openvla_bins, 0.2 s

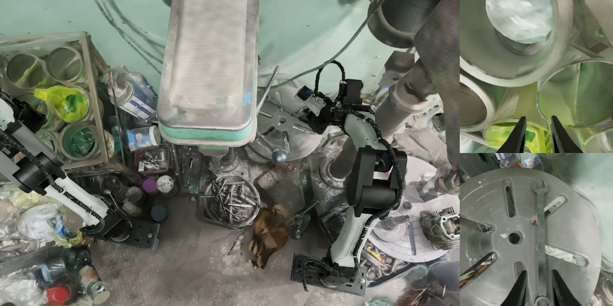R 240 -122 1109, -52 -11 85, 57 -78 25, 27. L -593 -106 1071, 0 -2 100, -82 -57 -1, 28. Camera 1041, 0 -34 -94

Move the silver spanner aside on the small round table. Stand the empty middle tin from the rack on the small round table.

127 128 133 127 128 128 70 128 129 132 127 129 128 73
